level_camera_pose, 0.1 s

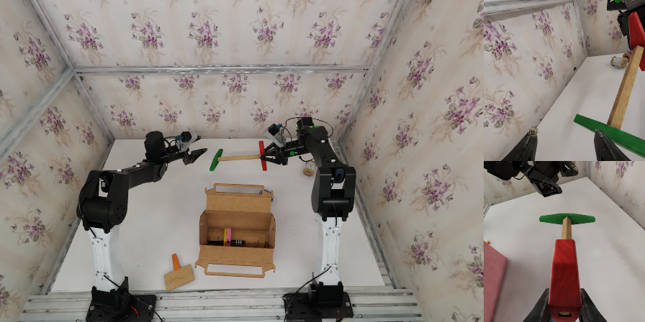R 89 701 622, -90 43 10, 19 18 96, 26. L -156 695 674, 84 11 54, 48 31 -82, 56. Camera 885, 1 76 65, 100 -1 0
R522675406410543510519518596026 L461674418584511554548531418056

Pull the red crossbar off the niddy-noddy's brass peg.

R522676405410543509519520596000 L459678415589503546533566433057
